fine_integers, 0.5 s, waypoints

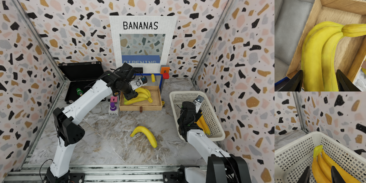R 342 -417 172, 69 -66 -29, -69 -72 1, 38. L 414 -47 218, 41 -36 -84, -88 -41 -26, 60. Camera -60 -57 795, 64 -2 -77, -1 -100 1
34220,-41721,17196,20607,-8173,15258,3782,41422,-4712,21843,24342,-16720,8735,5977

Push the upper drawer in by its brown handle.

34218,-41721,17192,20608,-8173,15256,3802,36397,-5056,26045,25365,-12356,12845,5978
